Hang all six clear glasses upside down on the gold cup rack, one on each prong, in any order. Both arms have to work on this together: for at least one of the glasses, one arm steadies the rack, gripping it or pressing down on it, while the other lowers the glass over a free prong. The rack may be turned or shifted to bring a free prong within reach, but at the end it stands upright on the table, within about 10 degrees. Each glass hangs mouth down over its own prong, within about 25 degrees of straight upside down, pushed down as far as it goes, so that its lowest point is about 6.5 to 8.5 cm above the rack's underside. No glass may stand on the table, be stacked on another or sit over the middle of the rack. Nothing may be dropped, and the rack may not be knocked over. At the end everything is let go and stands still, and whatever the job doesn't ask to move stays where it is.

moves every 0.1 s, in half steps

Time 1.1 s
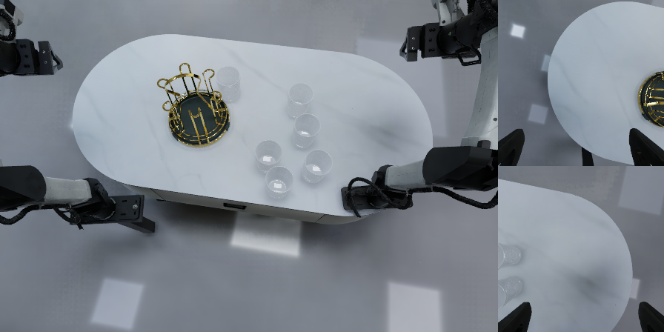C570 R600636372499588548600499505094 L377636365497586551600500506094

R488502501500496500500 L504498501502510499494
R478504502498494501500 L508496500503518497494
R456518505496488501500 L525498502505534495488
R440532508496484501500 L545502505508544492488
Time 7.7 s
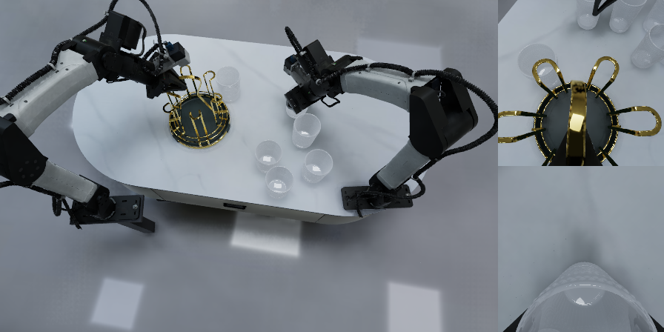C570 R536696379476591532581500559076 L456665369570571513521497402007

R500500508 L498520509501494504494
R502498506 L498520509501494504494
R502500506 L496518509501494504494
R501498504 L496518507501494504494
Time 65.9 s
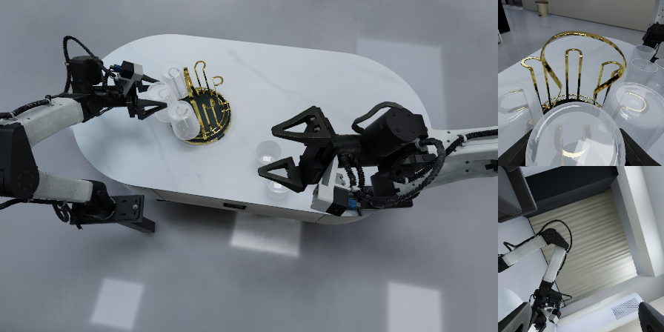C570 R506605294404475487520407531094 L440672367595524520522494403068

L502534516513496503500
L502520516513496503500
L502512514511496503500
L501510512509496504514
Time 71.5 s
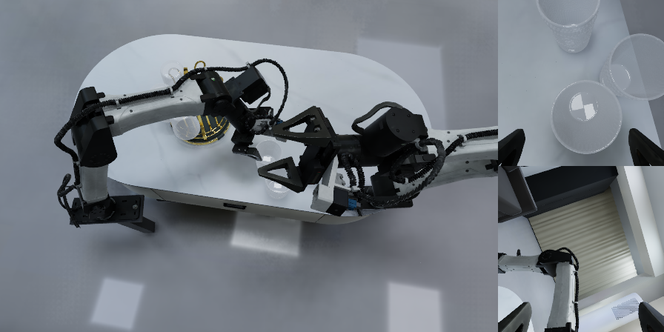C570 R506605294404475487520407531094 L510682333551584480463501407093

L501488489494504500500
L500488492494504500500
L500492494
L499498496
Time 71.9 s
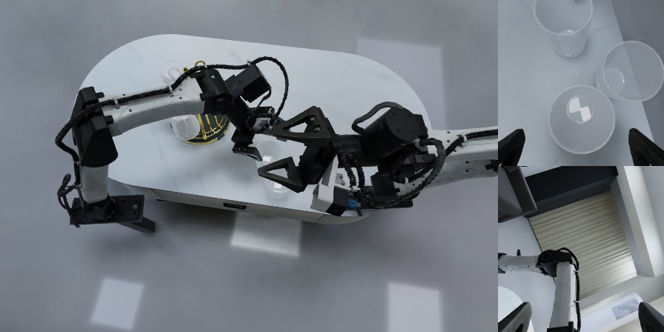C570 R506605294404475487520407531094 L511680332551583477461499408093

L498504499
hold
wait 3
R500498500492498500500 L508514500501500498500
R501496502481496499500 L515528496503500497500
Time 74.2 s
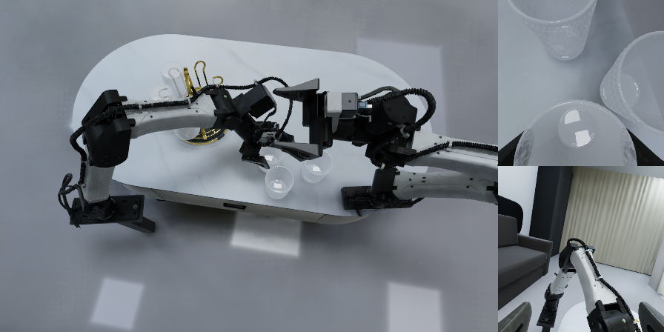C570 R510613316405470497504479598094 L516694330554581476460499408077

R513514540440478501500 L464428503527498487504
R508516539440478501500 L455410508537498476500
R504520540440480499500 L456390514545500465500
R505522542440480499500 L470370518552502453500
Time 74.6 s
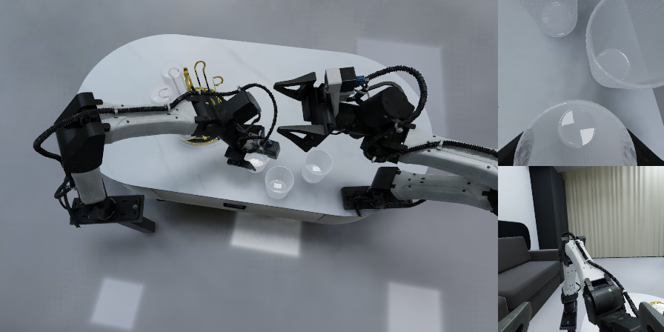C570 R512617324405469500496510599094 L504693329553584487462510408077

R503520543440480499500 L482348519556506446500
R503520543440480499500 L486336516557508441500
R501512527456484499500 L505354517546506448500
R503504512471488501500 L517380518534506458500
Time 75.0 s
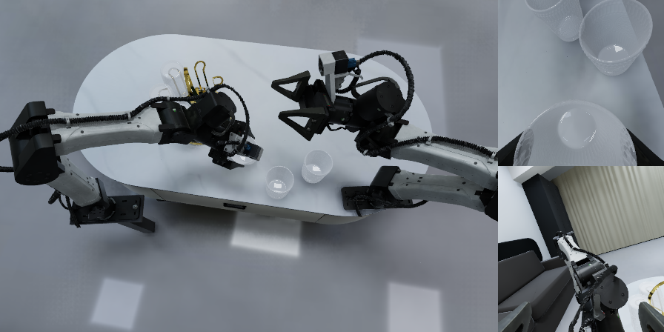C570 R512620329405470501490535593094 L498682329564577500463531412077

R502506514471488499500 L510382514537504459500
R501514527463490500500 L491374506542506456500
R498518532464492497500 L486372504541504458500
R496520532460490496500 L490346503545506451500
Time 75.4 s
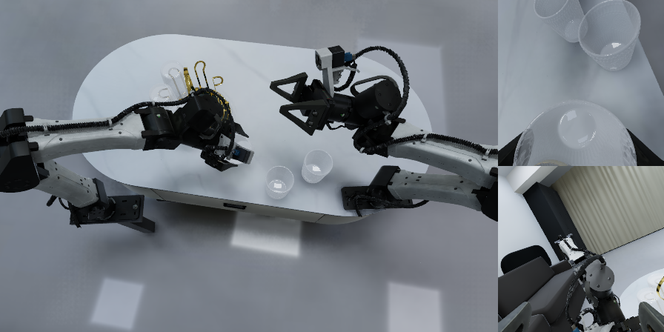C570 R512621332405470502486548587094 L494677328569573506463542417077

R496518530456488497500 L493334504550506447500
R497514528462490498500 L493354504543504453500
R495514528460490498500 L485350500545504453500
R495514528458490499500 L485344498549504450500
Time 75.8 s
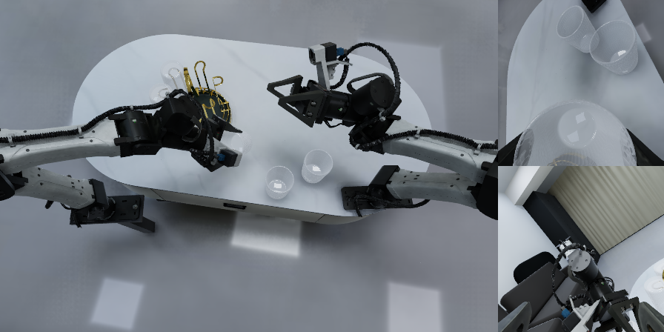C570 R511623335404471502483563575094 L490667326576563514466557425077

R495512526463492500500 L485356498546504455500
R492512525458490499500 L484344494547504452500
R492510523456490499500 L484336494551502449500
R494508522463492500500 L484350496545502453500
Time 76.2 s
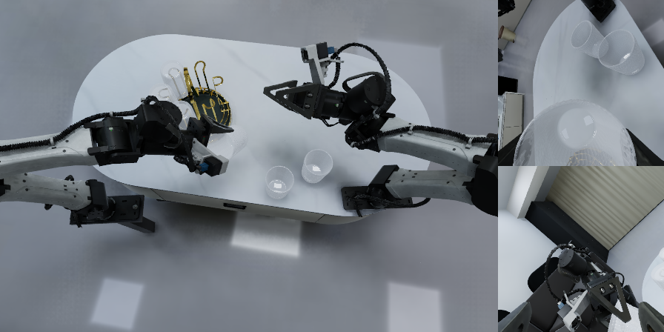C570 R509626338404473503480577561094 L486658322582554519469570436077

R490506523459492501500 L482342494549502450500
R485504523457492501500 L480336495550500447500
R489500520467494500500 L485354498543500451500
R491494515476496502500 L490366503534498456500
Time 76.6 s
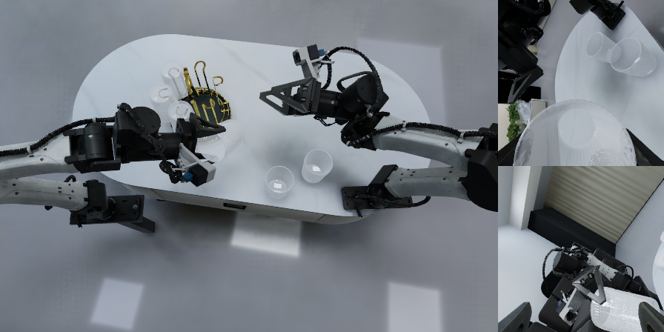C570 R508629339403475504479587545094 L483649320587543523474581448077

R489486511474496503500 L489364505535498453500
R482486511469496502500 L486360502539498452500
R478486512468496502500 L482352496542500449500
R483482513476498502500 L485356500537498451500
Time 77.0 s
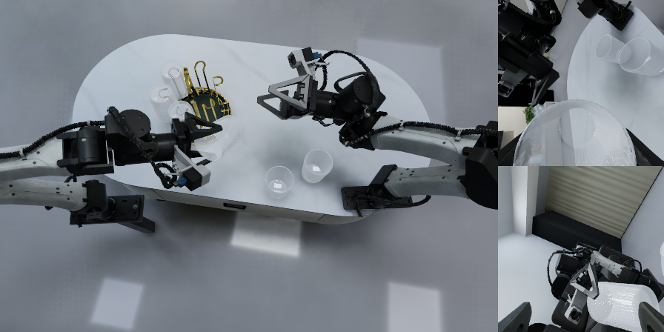C570 R506629339403476503478592533094 L482644318590536525477587457077

R478482512474498503500 L489358505537498451500
R478482510472500503500 L487364507535498451500
R473482507471498501500 L487368507535498451500
R478482510473500501500 L485366506535498451500
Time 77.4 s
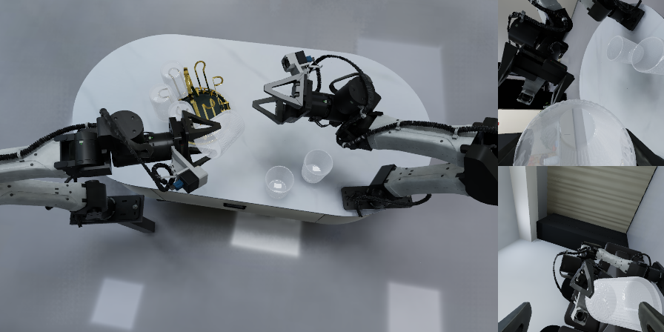C570 R504629338403475502476595522094 L483641318592529526481592466077

R478482512475502500500 L487366507532498450500
R476486512477502500500 L488366509530498451500
R474492511477502498500 L486370510530498451500
R476492511477502498500 L486372510529498453500
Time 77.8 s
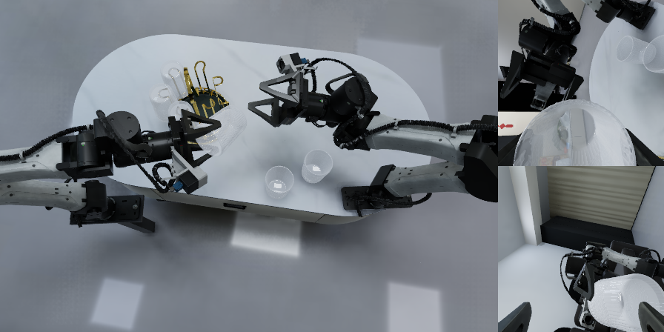C570 R502628337403475503475596515094 L483639319594523527484595473077

R481492513482504496500 L485376506525498454500
R486492516487504497500 L483378507520498458500
R488492518491506496500 L483382507518498458500
R490494517493506498500 L481386507516498460500
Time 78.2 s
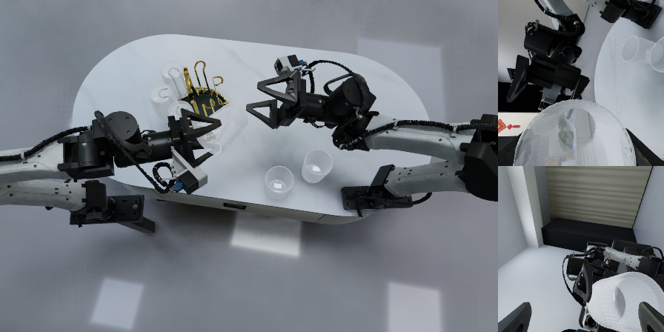C570 R501628336403475503475596510094 L484637319594520527487596476077

R490492517493504498500 L481388507516496460500
R491492515493504498500 L481390507514496461500
R493494512495504497500 L483396505513498463500
R496500509 L486412504510498468500
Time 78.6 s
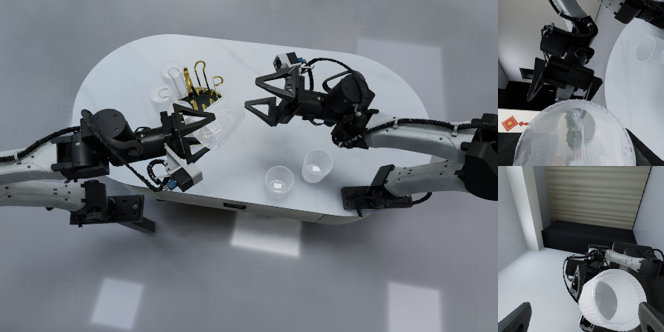C570 R500626338403476506476597508094 L482630320595510528495598480077

R497502505 L494436502508500477500
L500456500504500484500
L502470499504500491500
L502480499
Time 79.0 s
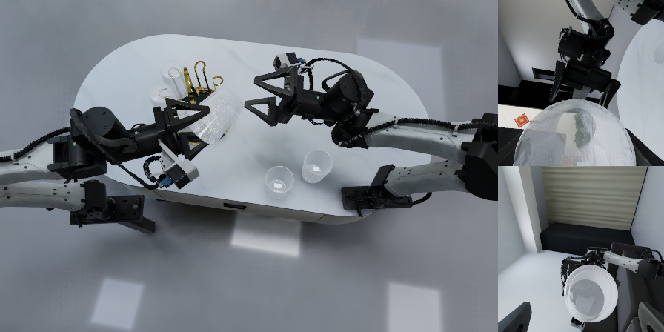C570 R499627338403477507478597507094 L482625320596503529502599483077

L502484499
L502490499
L502496499
L502504499
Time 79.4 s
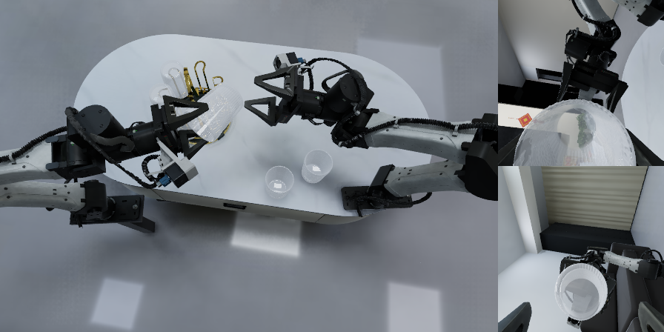C570 R499627338403477507478597507094 L481623320596500529505599484077

L502506499
L502508499
L502508499
L502506499
L502506499
L502506499
L502506499
L502506499
R482492494501496502500 L502506499
R463484491499494502500 L502506499
R445482481 L502506499
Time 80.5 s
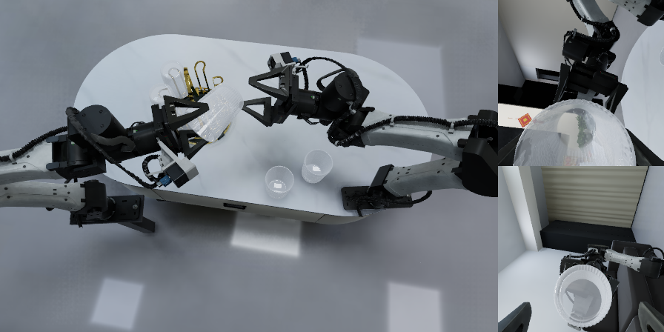C570 R497626337403477505477597507094 L482623320596501529504599484077

R444484476 L500504500
R450488476 L500504500
R456492483500506500500
R465498495501508498500
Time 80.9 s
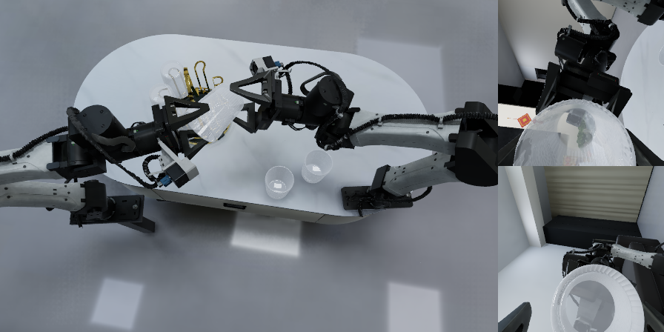C570 R487622331403475501475597505094 L482623320596501529504599484077

R473504501501508496500
R485510506501508496494
R492512508501508496494
R496512509501506496488
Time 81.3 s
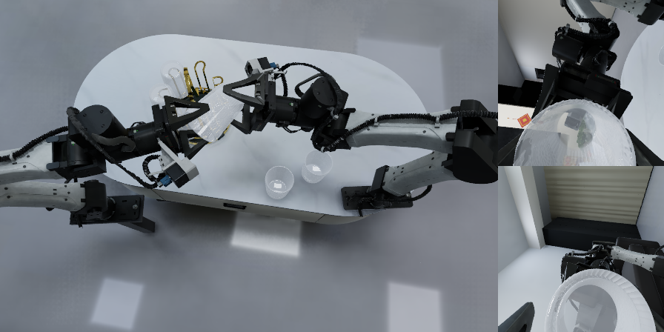C570 R485622330403475502475597506087 L482623320596501529504599484077

R496510509501504498488
R498508507501504498488
R500504506502504499488 L500504500
R502500506502504499488
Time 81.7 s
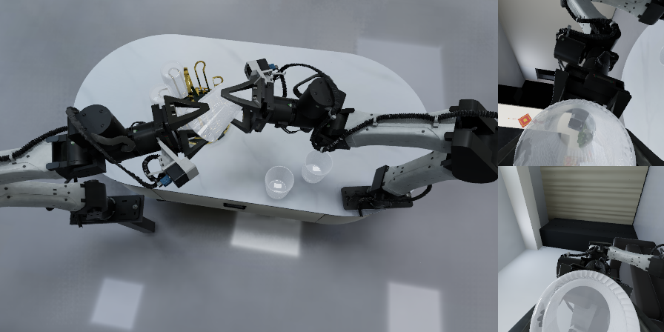C570 R484623330403477503477597505070 L482623320596501529504599484077

R501498504502502501488 L501504502
R501496504502502501494 L501504502
R501496504502502501494 L500504500
R501496504502502501494
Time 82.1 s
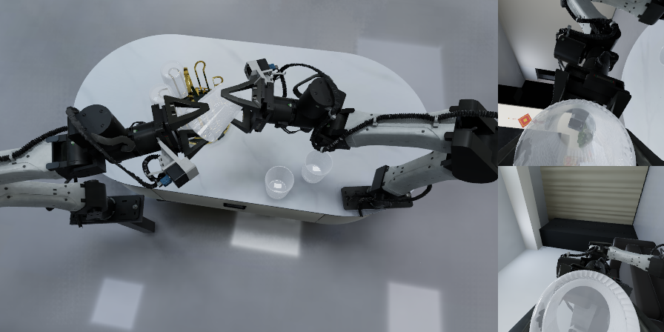C570 R484623330403477503477597505070 L482623320596501529504599484077

R501496504502502501504 L500504500
R501496504 L501504502
R501498504 L501504502
R501498504 L500504500498500501517
L500504500498500501517
L499506498498500501512
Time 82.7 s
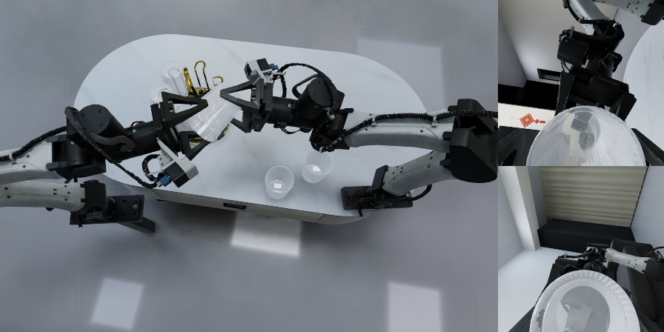C570 R484624331403478504478597508070 L482622320596500529505599485093

R505490495 L499510498
R514490507 L494510491
R524492521 L488508485
R528496528507500494500 L478506473
R528498526515500486500 L469508463
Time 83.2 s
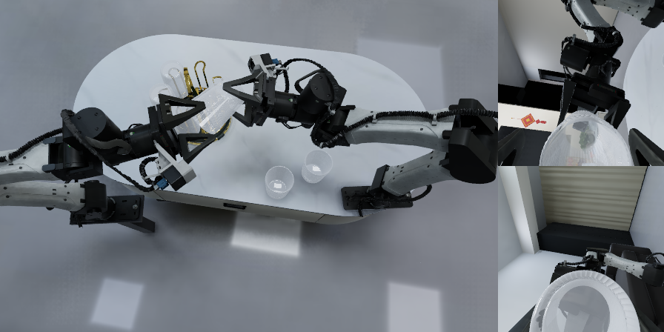C570 R485625336402480508481598509070 L480620317596498528507599485093

R520500513524498473500 L462510456497500505500
R513492501531496469500 L460526459497496511500
R507482496537494467500 L465542462496494516500
R506482498539494467500 L467552463497494519500
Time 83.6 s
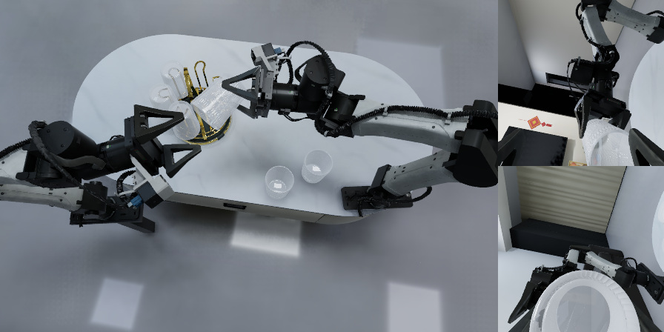C570 R486628340401494509496598520070 L475614309596492525512598485093

R504492501538496463500 L469556469497492521500
R503502505537498461500 L470558473497490521500
R502510508537498461500 L473560478500490523500
R499516513537500459500 L476558481502490522500
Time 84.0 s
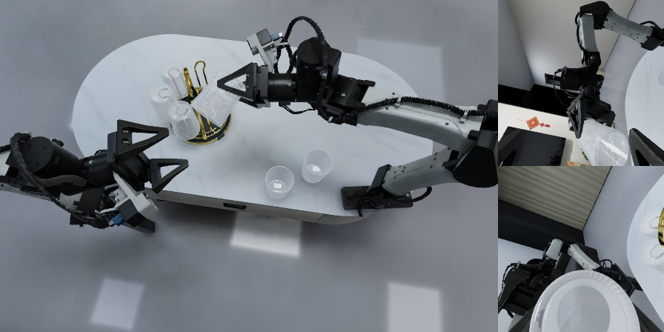C570 R485626341401512509515590541070 L469613300597493525512598483093

R495524520536502457500 L481558491501490520500
R492532525536504455500 L483554492503490520500
R492534523534504456500 L492554500503492520500
R492532523534506456500 L499554502505492519500
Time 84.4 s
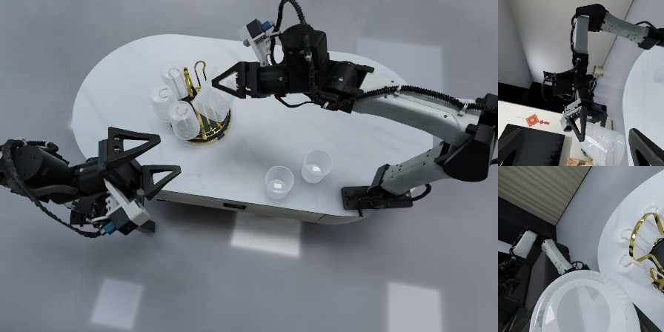C570 R483630347406530516534576555070 L466614298596494527511598482093

R491528519534504458500 L502552506505494519500
R490524515536504457500 L502550501505496517500
R491524513536502457500 L504550499505498517500
R491524515534504458500 L504548499505500517500
